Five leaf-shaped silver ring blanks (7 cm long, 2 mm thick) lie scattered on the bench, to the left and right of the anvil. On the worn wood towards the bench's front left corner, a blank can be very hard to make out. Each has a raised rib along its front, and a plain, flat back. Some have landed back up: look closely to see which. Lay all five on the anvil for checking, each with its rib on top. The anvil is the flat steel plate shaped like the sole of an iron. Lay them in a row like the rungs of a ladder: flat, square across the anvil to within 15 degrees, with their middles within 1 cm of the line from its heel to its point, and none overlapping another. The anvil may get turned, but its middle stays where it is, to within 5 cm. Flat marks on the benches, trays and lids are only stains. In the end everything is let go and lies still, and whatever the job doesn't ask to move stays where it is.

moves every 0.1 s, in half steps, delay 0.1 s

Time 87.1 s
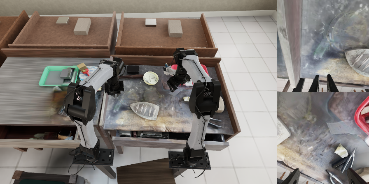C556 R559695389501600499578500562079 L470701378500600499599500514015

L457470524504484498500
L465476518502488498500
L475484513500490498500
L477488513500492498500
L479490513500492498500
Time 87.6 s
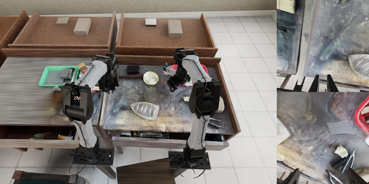C556 R559695389501600499578500562079 L463697381501600500597499523015

L479494513500492500500
L481494513500492500500
L479496515500492500500
L481496515500492498500
L485496513500494498500
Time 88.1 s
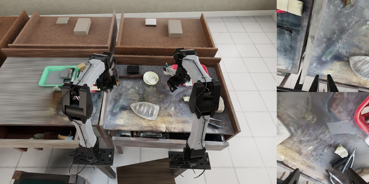C556 R559695389501600499578500562079 L460696382501600500597499526015

L492498510
L496498508
L496500508
L496500508
L496500508
L498500506
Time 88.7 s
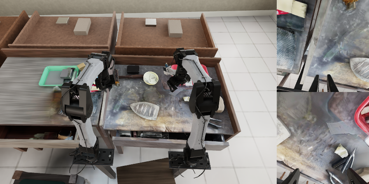C556 R559695389501600499578500562079 L459696383501600500596499528015

L502498502
hold
hold
hold
hold
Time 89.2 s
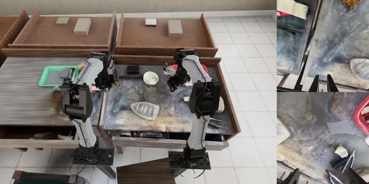C556 R559695389501600499578500562079 L458695383501600500596499529015

hold
hold
hold
hold
hold
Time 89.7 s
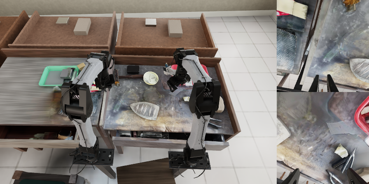C556 R559695389501600499578500562079 L458695383501600500596499529015

hold
hold
hold
hold
